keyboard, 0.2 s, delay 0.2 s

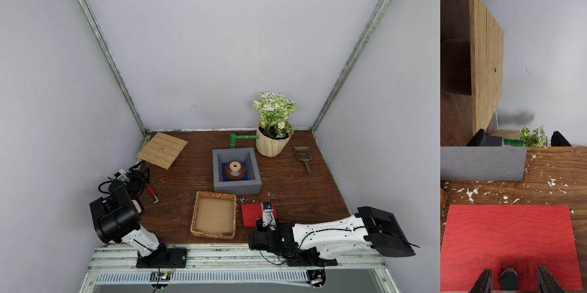R 186 810 256, -3 71 70, 100 -2 6, 46. L -369 712 479, 17 5 98, -1 -100 5, 61. Camera 873, -1 76 65, 100 1 0

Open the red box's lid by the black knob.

-
